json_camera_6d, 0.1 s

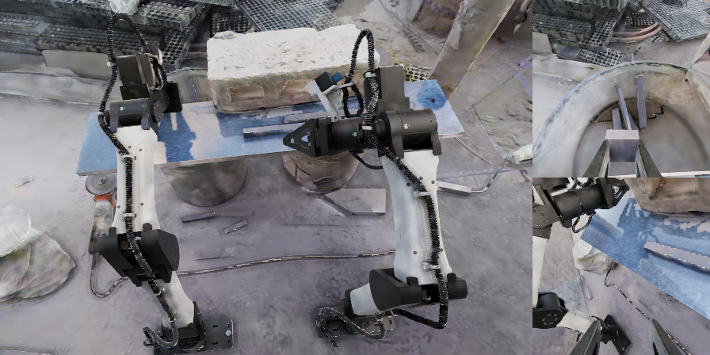R 55 -75 616, -84 2 54, 53 -16 84, 42. L -249 -213 783, -4 -42 91, 100 -7 1, 22. Camera 920, -2 -53 -85
{"right": {"position": [0.055, -0.075, 0.616], "rotation": [-0.101, -0.987, -0.125, 0.526, -0.160, 0.835], "gripper": 0.042}, "left": {"position": [-0.249, -0.213, 0.783], "rotation": [-0.063, -0.904, -0.422, 0.997, -0.072, 0.006], "gripper": 0.022}}

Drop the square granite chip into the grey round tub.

{"right": {"position": [0.055, -0.074, 0.616], "rotation": [-0.101, -0.987, -0.124, 0.526, -0.159, 0.835], "gripper": 0.042}, "left": {"position": [-0.252, -0.271, 0.786], "rotation": [-0.060, -0.809, -0.584, 0.995, -0.096, 0.032], "gripper": 0.000}}
